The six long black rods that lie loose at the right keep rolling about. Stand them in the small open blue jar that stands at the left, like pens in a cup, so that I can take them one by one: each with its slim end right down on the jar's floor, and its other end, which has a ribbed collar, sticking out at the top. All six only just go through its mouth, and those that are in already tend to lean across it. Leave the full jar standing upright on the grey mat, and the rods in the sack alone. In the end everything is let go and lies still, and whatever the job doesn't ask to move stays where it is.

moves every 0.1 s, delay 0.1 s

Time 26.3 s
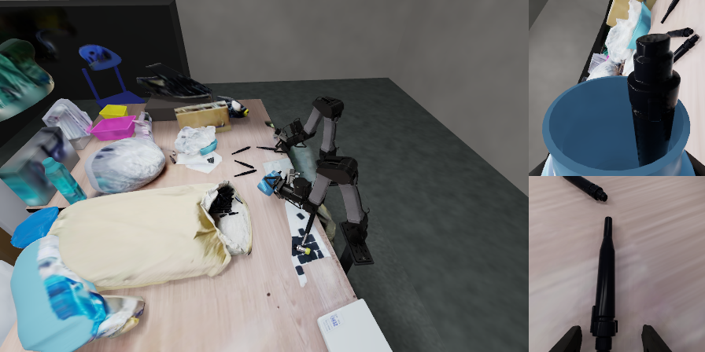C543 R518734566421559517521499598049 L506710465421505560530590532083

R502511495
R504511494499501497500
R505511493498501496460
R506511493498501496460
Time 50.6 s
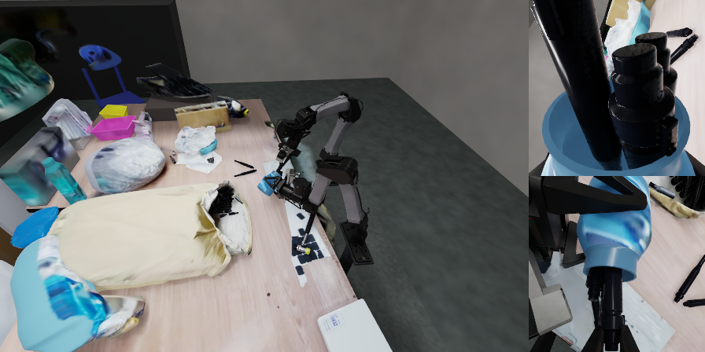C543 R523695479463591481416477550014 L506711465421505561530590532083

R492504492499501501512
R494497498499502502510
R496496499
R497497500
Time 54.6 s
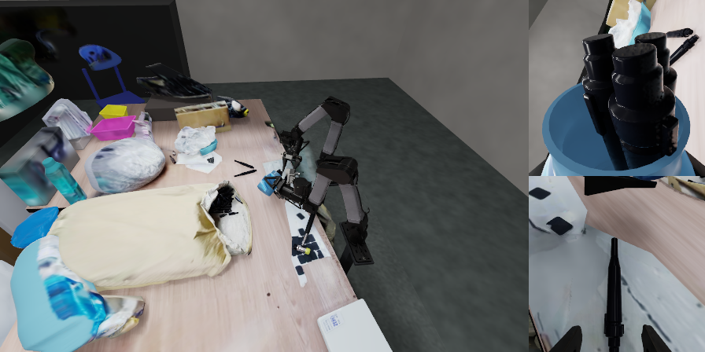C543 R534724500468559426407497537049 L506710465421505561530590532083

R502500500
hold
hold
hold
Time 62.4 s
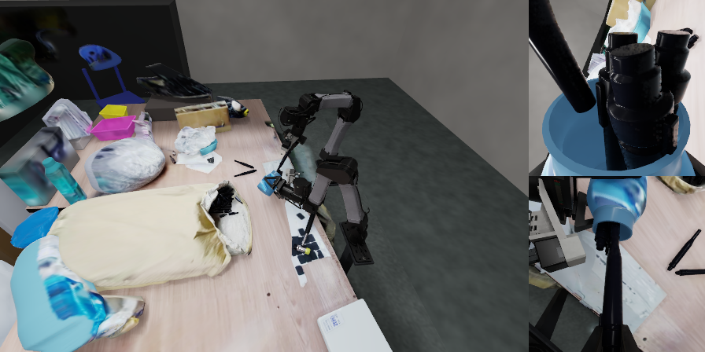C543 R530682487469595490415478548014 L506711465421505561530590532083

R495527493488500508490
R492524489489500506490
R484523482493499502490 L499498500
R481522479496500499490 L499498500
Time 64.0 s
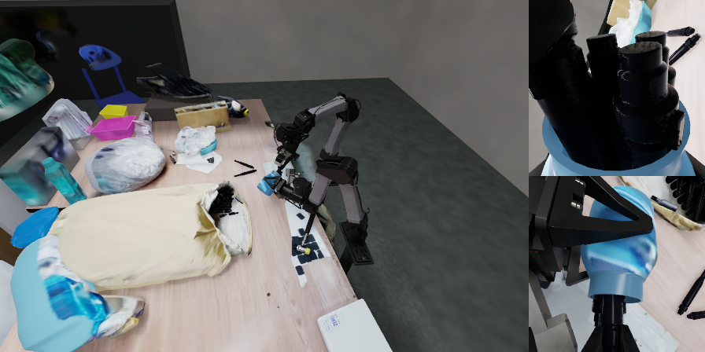C543 R521696474462590479417477550014 L505710465420505560530590533083

R493502498
R494502498
R494502498
R494502498
R494501499
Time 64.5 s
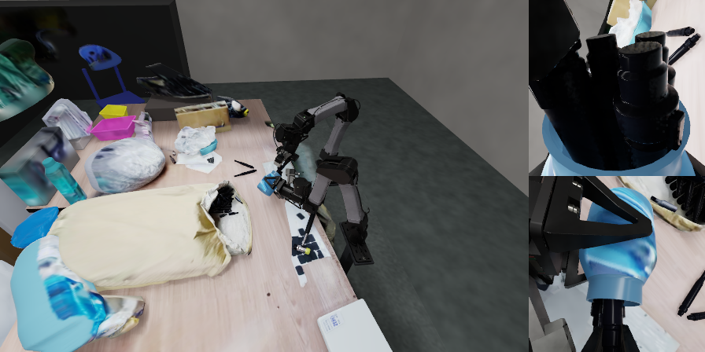C543 R520697474462590479417477551014 L505710465420505560530590533083

R496500500
hold
hold
hold
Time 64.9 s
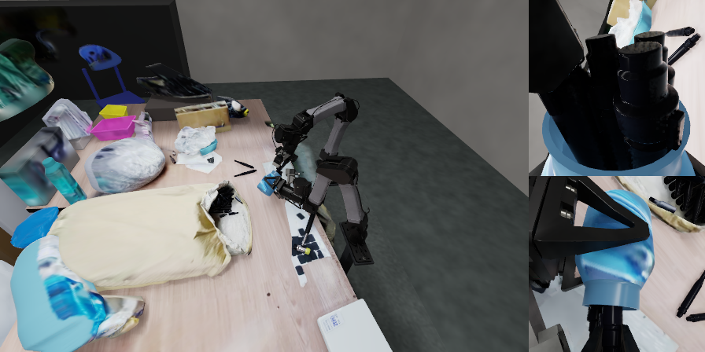C543 R519697474462590480417476551014 L505710465420505560530590533083

R500500500500500499514
R500500500500500499512
R500500500500500499510
hold
R502501501
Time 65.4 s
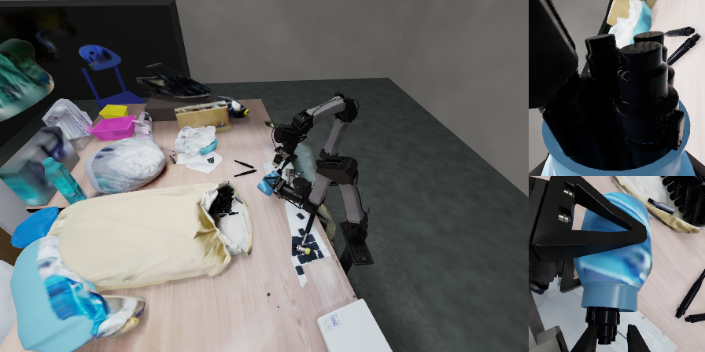C543 R519697473462590480417476551026 L505710465420505560530590533083

R502501500
R503489506500501500500
R504478513
R501475520498508502500
R498478526497515504500
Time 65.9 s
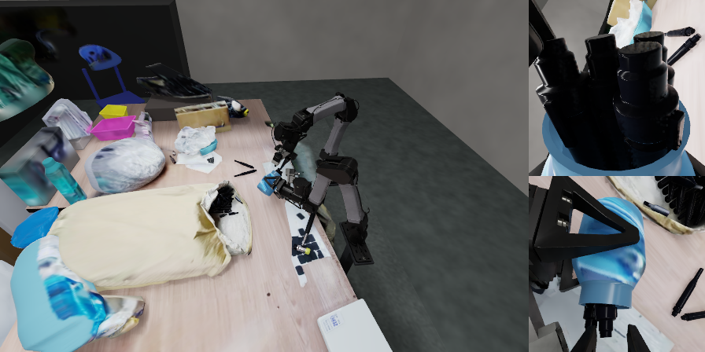C543 R518693474460589480418475552026 L505710465420505560530590533083

R498486527496519506500
R495489526495522507500
R491495527494524507500
R486501528494525508500
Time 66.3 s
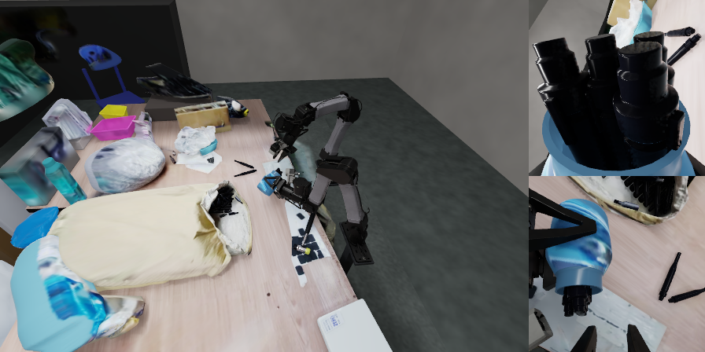C543 R516687481452586483430474566026 L505710465420505560530590533083

R482505528493526509500
R480505527493526511500
R477506527493526513500
R475506528493526514500
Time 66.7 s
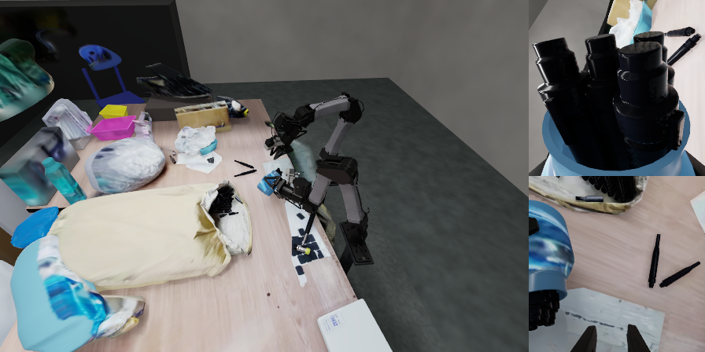C543 R511690489445583492450475583026 L505710465420505560530590533083

R473508529493526514500
R472508529493526514500
R472511529493526514500
R471516528493526514500
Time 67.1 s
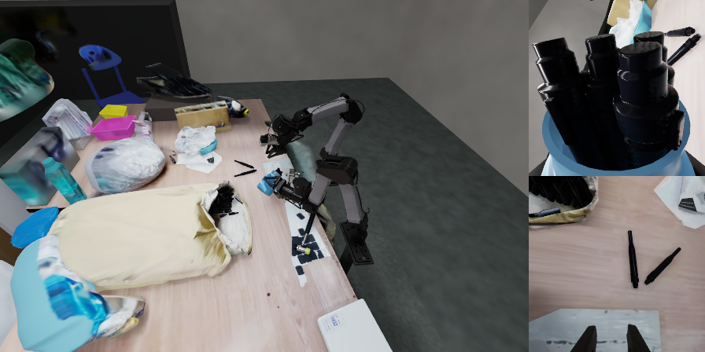C543 R504693497436577502474476594026 L505710465420505560530590533083

R472522529493526513500
R472524528493526513500
R473523528493527514500
R473523527494527515500
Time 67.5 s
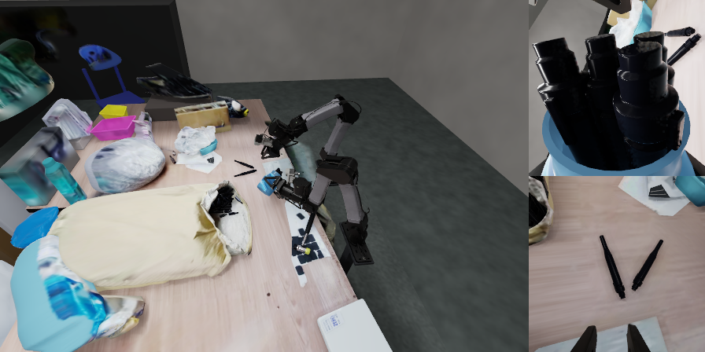C543 R497701505432572513499481598026 L505710465420505560530590533083

R476524527494527515500
R477524527494528515500
R480524526494528515500
R482523524494527515500
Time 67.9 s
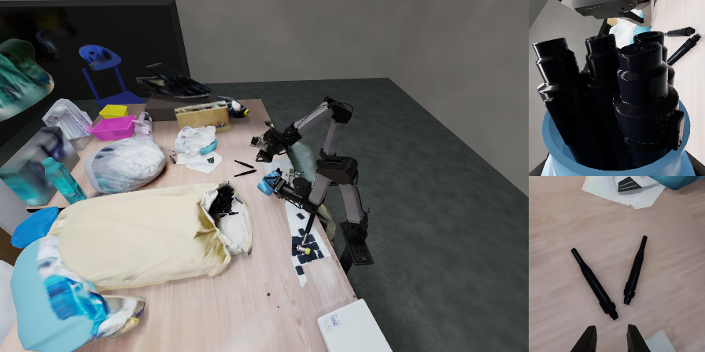C543 R490711511431568526524487596026 L505710465420505560530590533083

R489516520496521513500
R493514518497516510500
R496512516498512508500
R497515515499509506500
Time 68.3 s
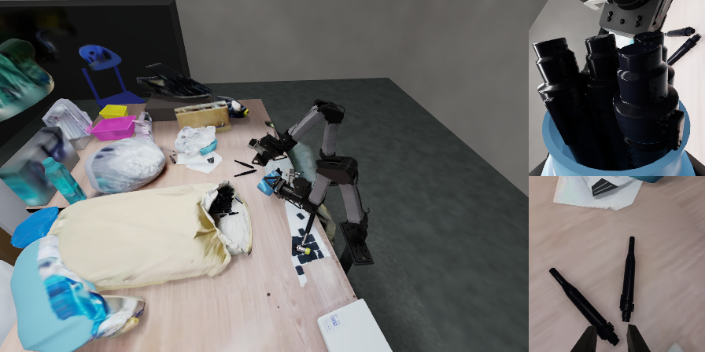C543 R485717515431563536542495590026 L505710465420505560530590533083

R500517513500507504500
R502516511501506504500
R502513510501506503500
R502512510501506503500
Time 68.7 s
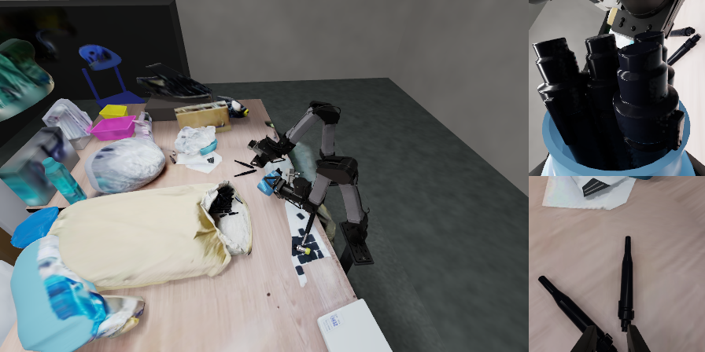C543 R484721516431562537546497589026 L505710465420505560530590533083

R502511510501505503500
R503512510501505502500
R504510510501505502500
R505509509501504501500
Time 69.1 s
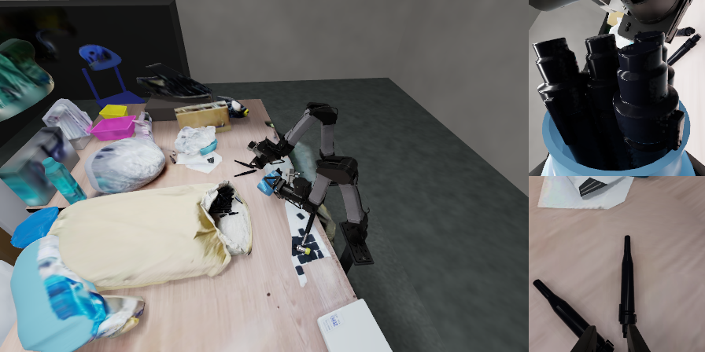C543 R482723517431561539548499588026 L505710465420505560530590533083

R506507509501504501500
R507506509502503501500
R507506508502503500500
R508507508502503500500
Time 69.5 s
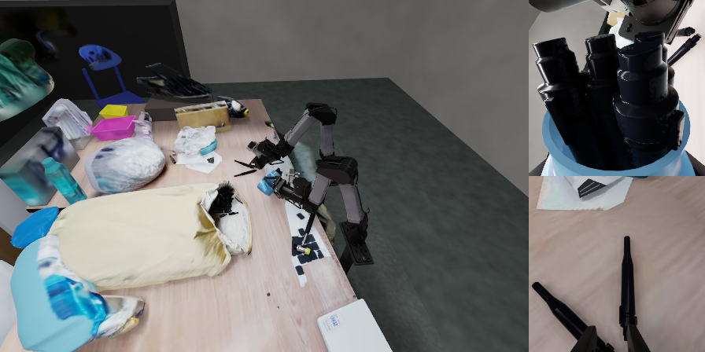C543 R482723517430560539548499587026 L505710465420505560530590533083

R506505507
R503503505
R501501502
hold
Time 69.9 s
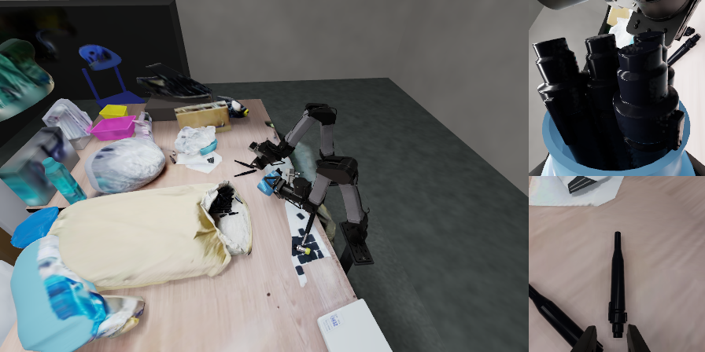C543 R484725519431560542551498586026 L505710465420505560530590533083

hold
hold
hold
R498507503494500503500
R496513506488500507500
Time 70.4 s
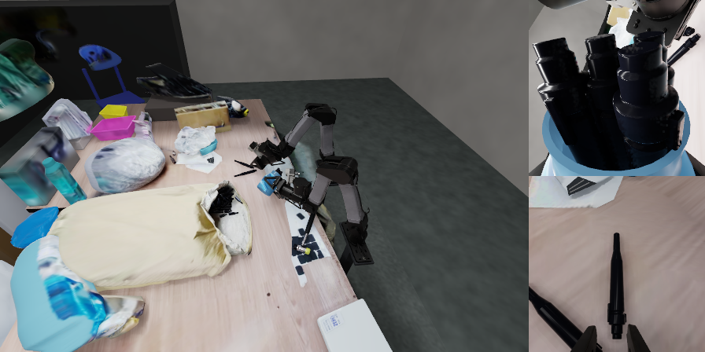C543 R484725519431559542551498586026 L505710465420505560530590533083

R495518505483499509500
R492517500480497511500
R489509492484495510500
R489506489489495508500
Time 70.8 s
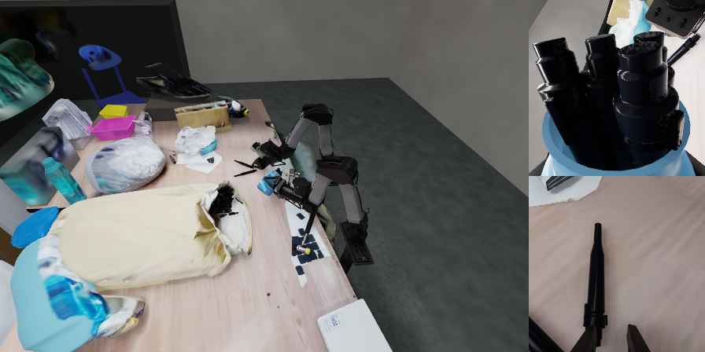C543 R485731524429560538555511583026 L505710465420505560530590533083

R492508488493495504500
R495510490495495501500
R498512491496495499500
R501515492497495498500
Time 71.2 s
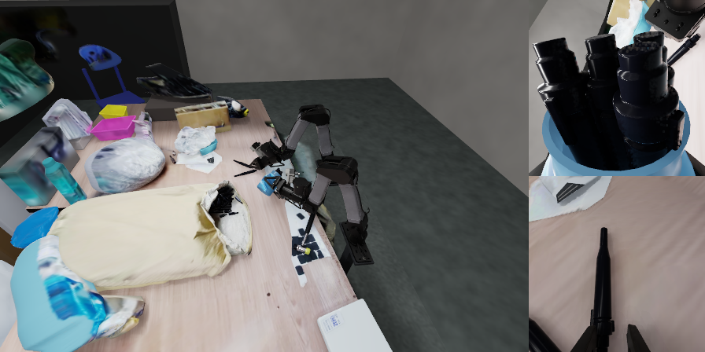C543 R482731524425556535553519582026 L505710465420505560530590533083

R502517493497496497500
R504519493498496496500
R505518493498496495500
R503512494498496497500
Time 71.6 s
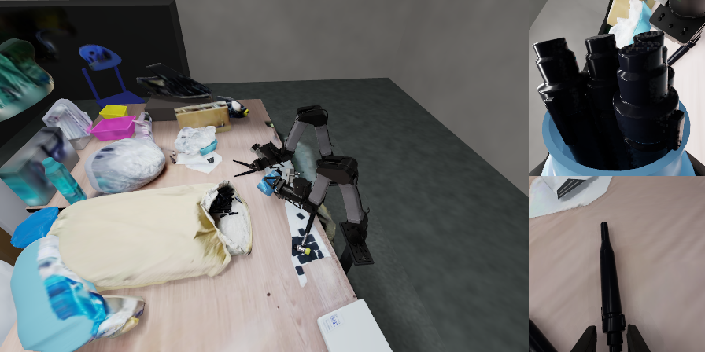C543 R482734523424555534552521583026 L505710465420505560530590533083

R504512494498496496474
R504512493498496495474
R505512494498496495485
R505512494498496495485
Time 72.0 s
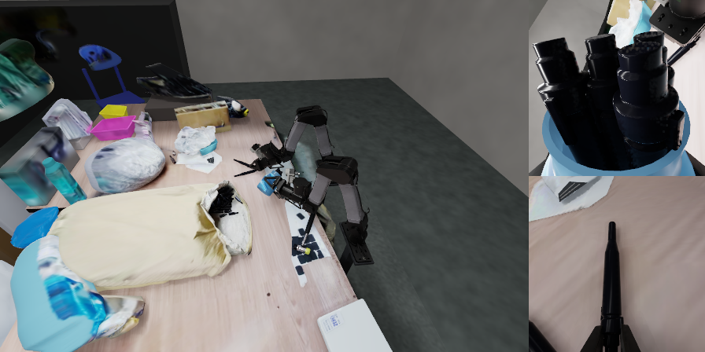C543 R481733523423555534552522583015 L505710465420505560530590533083

R505512494499496495485
R505498494499496495490
R505484495499497495490
R508463493500494494490
R509443492502491494490
R509437493506486494490
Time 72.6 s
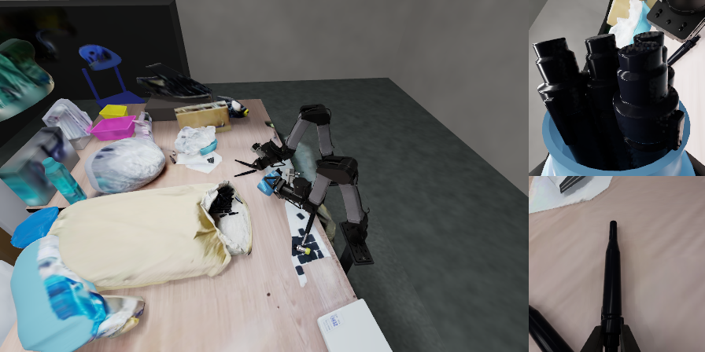C543 R484731522426560530550520584015 L505710465420505560530590533083

R507436496509482495490
R510444497510479494490
R514450497511477492490
R515450493512476493490
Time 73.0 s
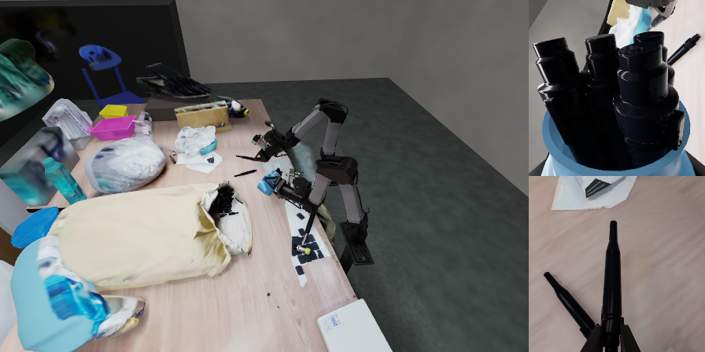C543 R489717521427565522538511592015 L505710465420505560530590533083

R515446491512475494490
R516444488512475495490
R518443488512475495490
R521444487512475495490
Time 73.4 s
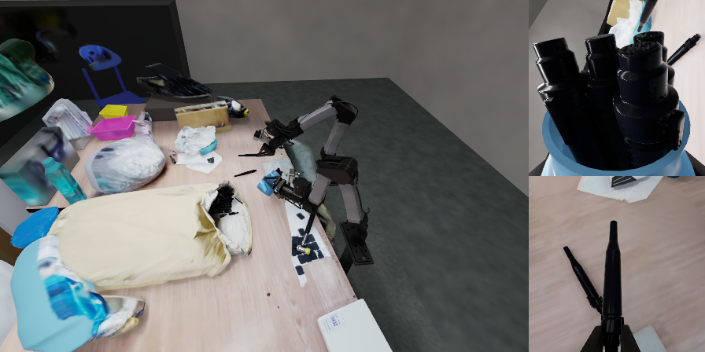C543 R494707518431571511516500599015 L505710465420505560530590533083

R524446486511475494490
R528447485511475494490
R530447484511475494490
R532449483511475495490
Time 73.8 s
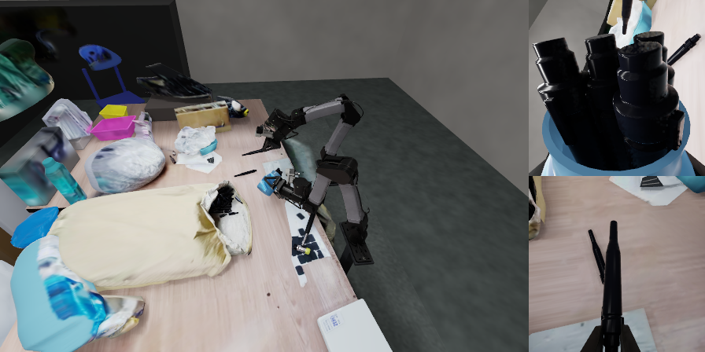C543 R501696514437578502492491599015 L505710465420505560530590533083

R533450482511474495490
R535452480511474495490
R536452477511473494490
R537454477511474494490
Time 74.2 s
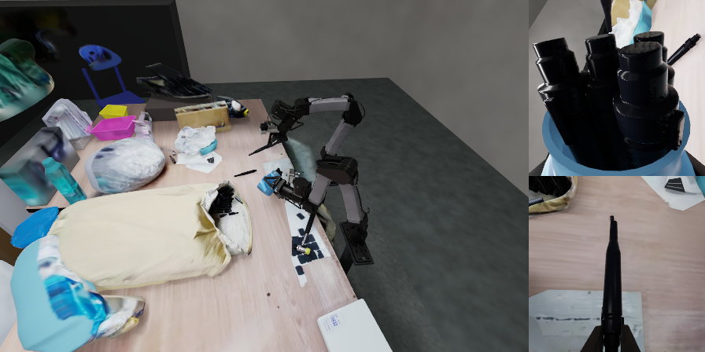C543 R509686509445584496469484594015 L505710465420505560530590533083

R537457479511474494490
R537464481510475493490
R536470482511475492490
R533474483511475491490
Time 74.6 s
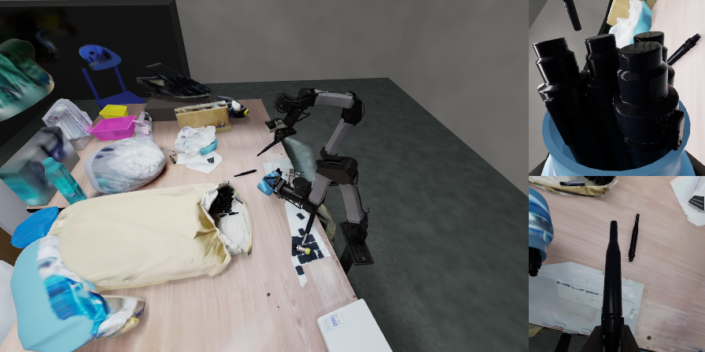C543 R518674502455589491443479579015 L505710465420505560530590533083

R531475484511475492490
R529479486511476492490
R529482486511476492490
R526490490509482495490
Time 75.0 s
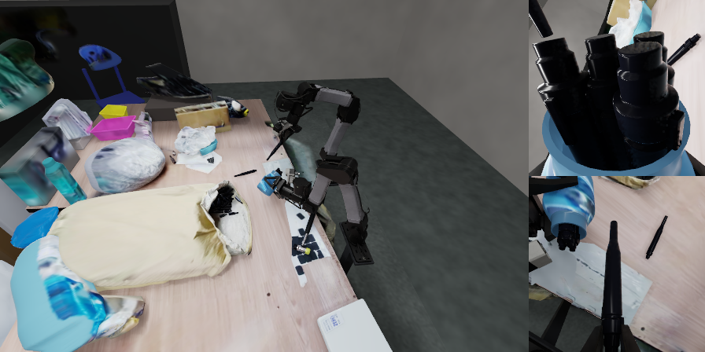C543 R524670496466593489425480564015 L505710465420505560530590533083

R522496494507488498490
R517499498506493501490
R514501500505495502490
R512499501504496503490
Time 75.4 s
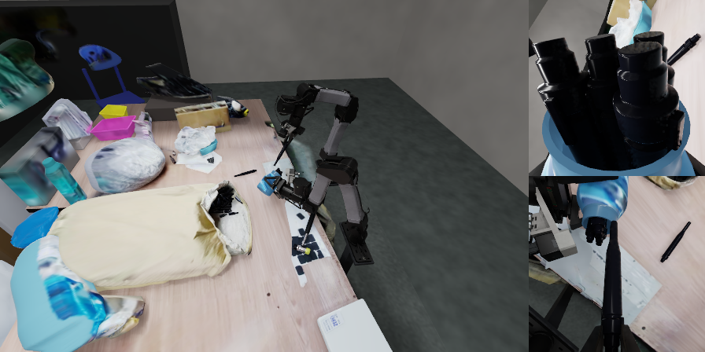C543 R528672491474596489417484553015 L505710465420505560530590533083

R511495502503497505490
R510493501503497506490
R509493501503497506490
R506492501502498507490
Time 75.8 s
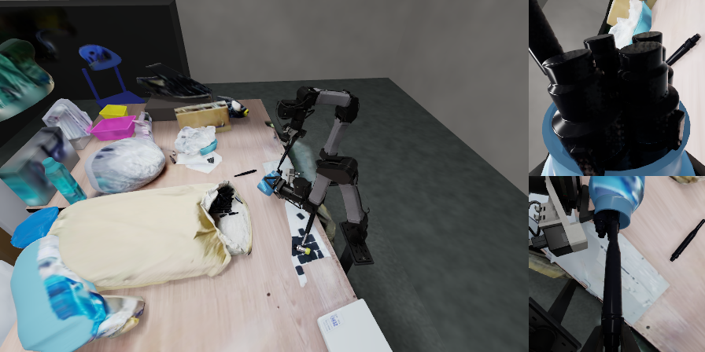C543 R531675490478597490414485549015 L505710465420505560530590532083

R503491503502499507490
R502490504501500507490
R502489503501500507490
R502489503501500507490
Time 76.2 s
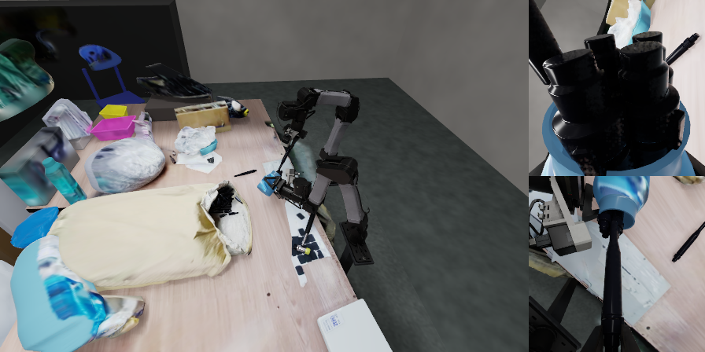C543 R532676490478597491414485548015 L505711465420505560530590532083

R502489504501500507490
R502489504501500507490
R502489503501500506490
R500493502501500504490
R498496501
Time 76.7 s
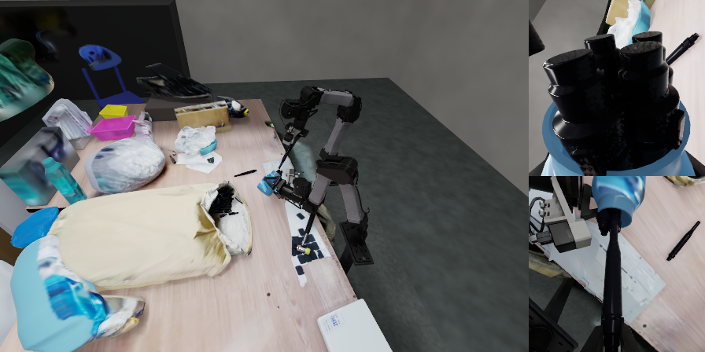C543 R533674490474596491414481548015 L505711465420505560530590532083

R497498500
R498498499
R498498499
R498498499
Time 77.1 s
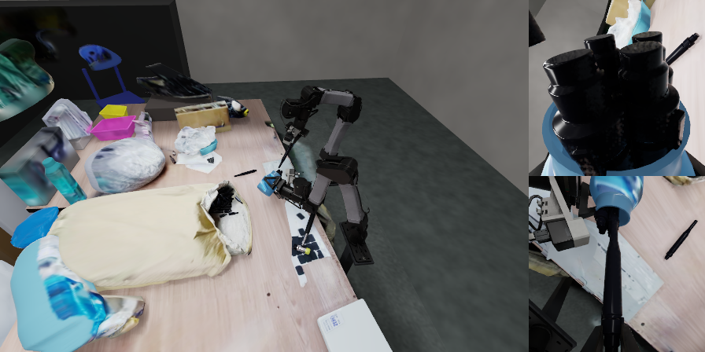C543 R533674491473596492414480548015 L505711465420505560530590532083

R498498499
R498498499
R498498499
R499499499
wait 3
R494502502
R489505505
R489510507
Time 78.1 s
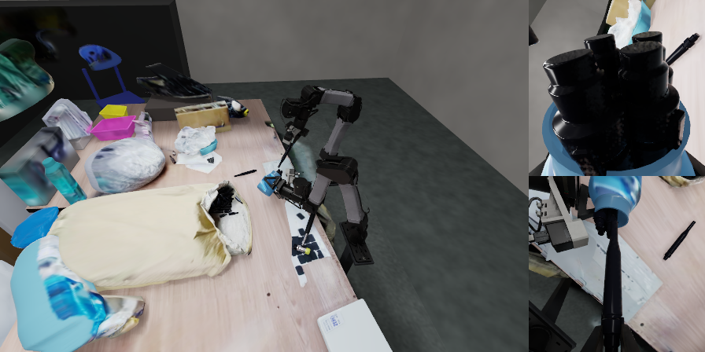C543 R532674491472596492415479548015 L505711465420505560530590532083

R492514508
R495519504
R498522499
R495518494
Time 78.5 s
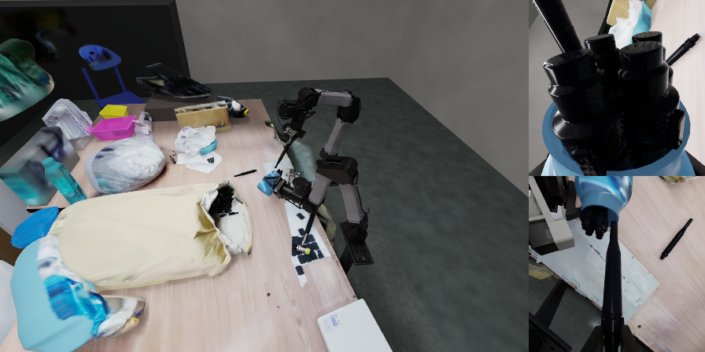C543 R529677492472596493415479549015 L505710465420505560530590532083

R493514490
R493518491495498504490
R495526491491498506490
R496531491487499509490
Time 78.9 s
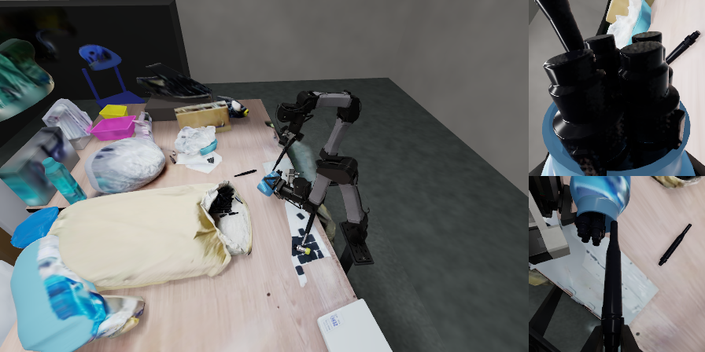C543 R527681491469595492416477549015 L505711464419506559530590532083

R493529487483498511490 L502495503501503502490
R485519481486498510490 L501497502
R481511478491498507490
R480507478494498505490 L501498501
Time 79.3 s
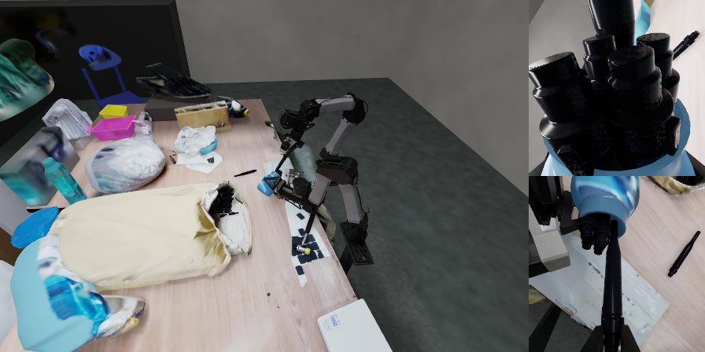C543 R528689490464592484417476551015 L505711464420506559530590532083

R478508478495498504490 L502498503
R484509482497499501490 L501500502
R487508486 L500503501
R489506488 L500503500
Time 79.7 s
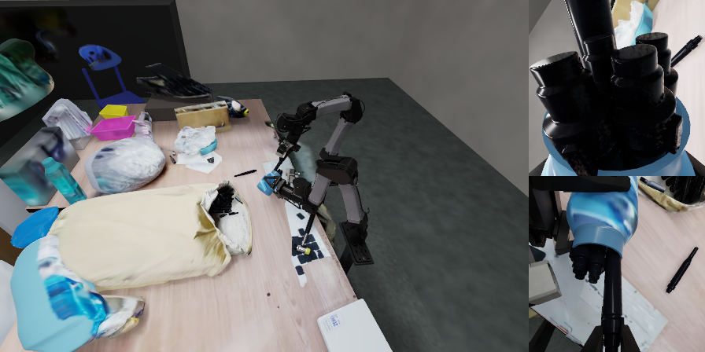C543 R523691484462591481417476550015 L505710465421504561529590533083

R490503490 L499503499
R491502491 L499503499
R491502491500500501490 L499503499
R491502492 L499503499
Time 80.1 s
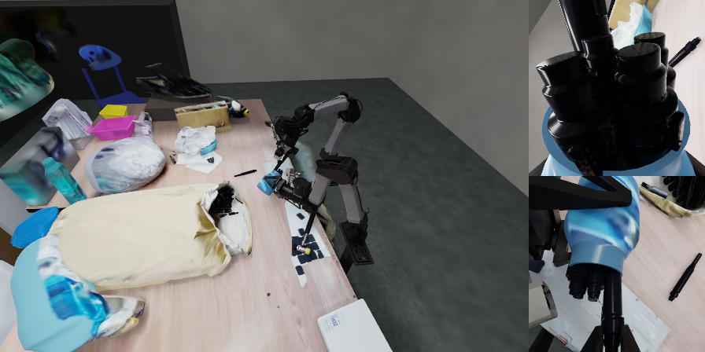C543 R521693482463591480417477551015 L506710465421504561529590532083

R493500494 L499503498
R495499497 L499503498
R496498498 L499503498
R496498498 L499503499
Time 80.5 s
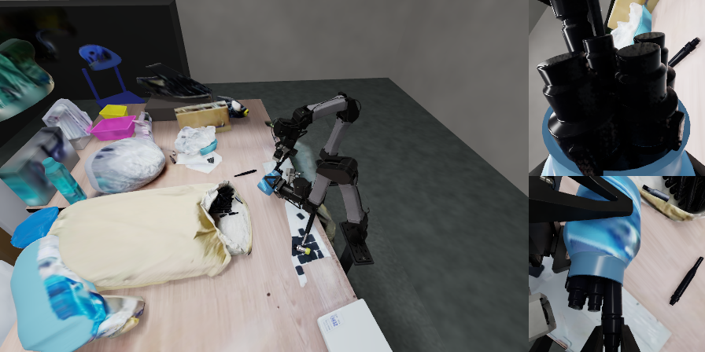C543 R520694480463591480417477550015 L506710465421504561530590532083

R496498498 L499502499
R496498498 L499502499
R497497499
R497497499
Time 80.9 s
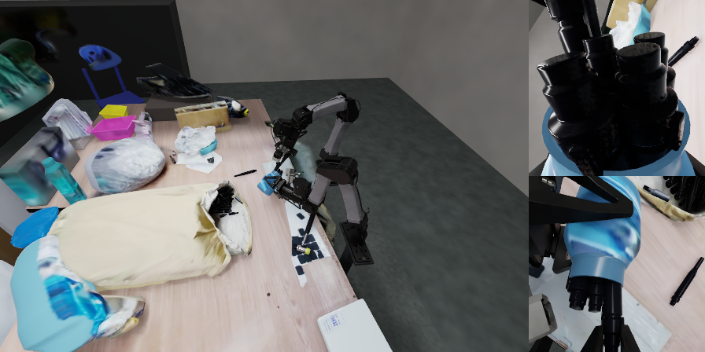C543 R519694480463591480417477550015 L505710465421504561530590532083

R497497499
R497498499
R498498499
R498498499
R498498499
R498498499
R498498499
R498498499
R498498500
R498499500
R498499500
R498499500
R498499500
R498499500
R498499500
R498499500
hold
R499499500500500501514
R499499499500500501512
R499499500500500500509
R507505503502500496500 L501496500
R512509505503500494500 L501493500502500503490
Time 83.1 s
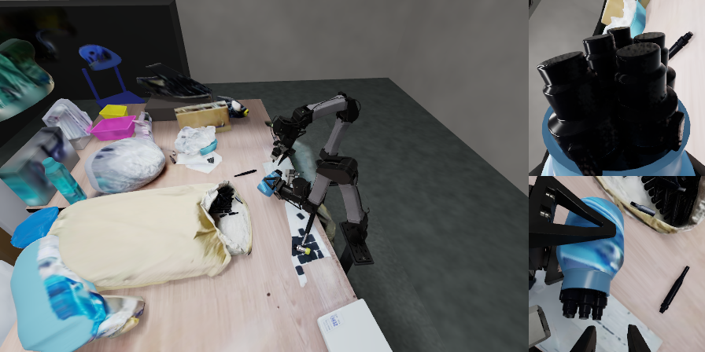C543 R516691478457588478418473551026 L505712465421508561532590530083

R512510505503500494500 L500493500502500503490
R513501512502501494500 L500493500502500503490
R514492518501502495500 L500493500502500502490
R505492523495506499500 L501493500502500502490
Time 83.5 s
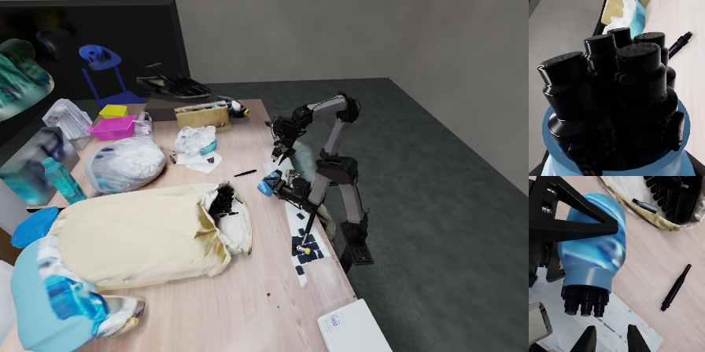C543 R517692479459589479418474551026 L505712465421508561532590530083

R496493527490510503500 L500494500
R488503527486511506500 L500495500
R483515522484510506500 L501496500
R476523518483509507524
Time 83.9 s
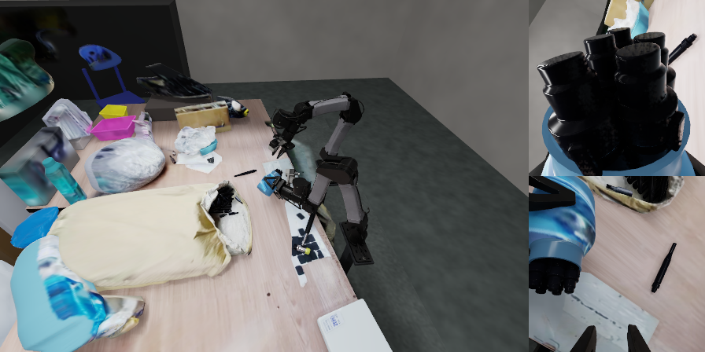C543 R515691491454587481427476564026 L505711465421506561530590531083

R471521514482508510524
R473514508484506510512
R471515507484506510500
R469518508484506510500
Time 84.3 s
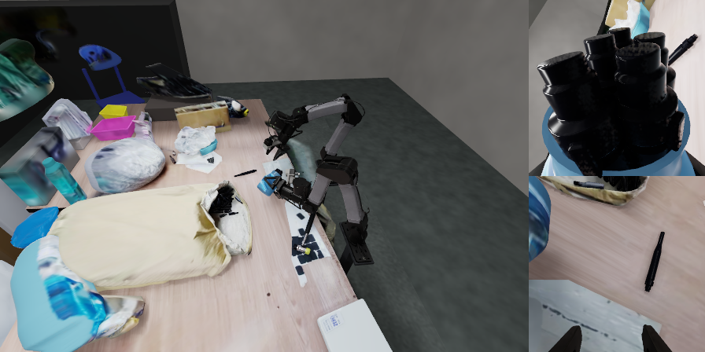C543 R508698499447581477437480575050 L505711465421505561530590531083

R472522509485506508500
R472525510485507509500
R470523510485508511500
R473520508486507510500
